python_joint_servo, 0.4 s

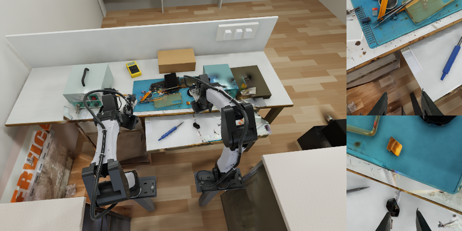R joints 7 97 69 -46 -3 -13, 362 -150 98, 28 9 -96, 36 -93 1, 30. L joints 8 68 52 -45 20 30, 294 189 162, 51 -27 -82, -45 -89 1, 41. Camera -192 17 910, 55 -3 -84, -9 -100 -2
right.servo_j([0.123, 1.694, 1.207, -0.800, -0.049, -0.233])
right.gripper.move(0.030)
left.servo_j([0.139, 1.193, 0.908, -0.778, 0.349, 0.517])
left.gripper.move(0.041)

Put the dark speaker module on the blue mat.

right.servo_j([0.091, 1.520, 0.984, -0.736, -0.187, -0.613])
right.gripper.move(0.046)
left.gripper.move(0.042)
